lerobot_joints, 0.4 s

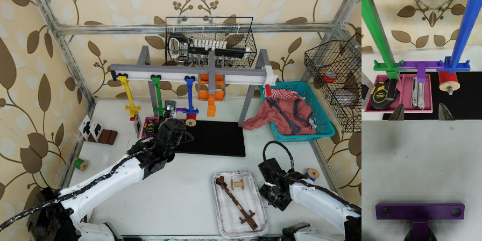R joints 16 67 26 -42 14 63, 174 -296 16, 17 -19 -97, -73 -68 0, 14. L joints -45 78 63 -15 -36 -19, 361 90 278, 91 -8 -40, -9 -100 -1, 36. Camera -115 49 881, 62 2 -78, 0 -100 -2
{"right_j1.pos": 16.2, "right_j2.pos": 67.5, "right_j3.pos": 25.7, "right_j4.pos": -41.8, "right_j5.pos": 13.8, "right_j6.pos": 62.6, "right_grip.pos": 15, "left_j1.pos": -44.5, "left_j2.pos": 78.4, "left_j3.pos": 62.5, "left_j4.pos": -14.7, "left_j5.pos": -36.0, "left_j6.pos": -18.6, "left_grip.pos": 38}

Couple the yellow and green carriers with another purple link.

{"right_j1.pos": 16.6, "right_j2.pos": 67.8, "right_j3.pos": 25.9, "right_j4.pos": -41.8, "right_j5.pos": 13.9, "right_j6.pos": 63.5, "right_grip.pos": 0, "left_j1.pos": -44.5, "left_j2.pos": 78.4, "left_j3.pos": 62.5, "left_j4.pos": -14.7, "left_j5.pos": -36.0, "left_j6.pos": -18.6, "left_grip.pos": 38}
